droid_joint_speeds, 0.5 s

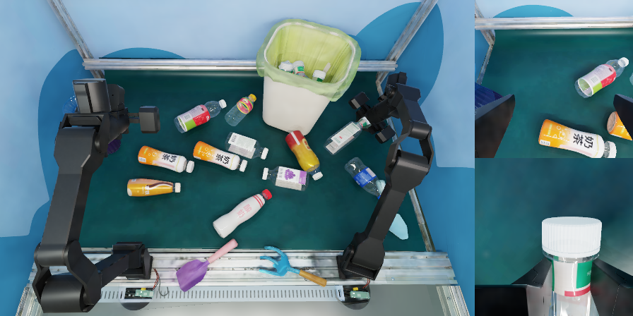R joints -18 135 114 -55 -11 36, 494 -433 28, 26 11 -96, -76 -58 -28, 21. L joints 1 69 75 -45 0 1, 349 308 281, 76 0 -65, 0 -100 0, 86. Camera -81 40 863, 46 -2 -89, 0 -100 2

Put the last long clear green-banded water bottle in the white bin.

[0.04, -0.61, -0.22, -0.05, 0.08, 0.00, 1.00, 0.00, 0.00, 0.00, 0.00, 0.00, 0.00, 0.00]
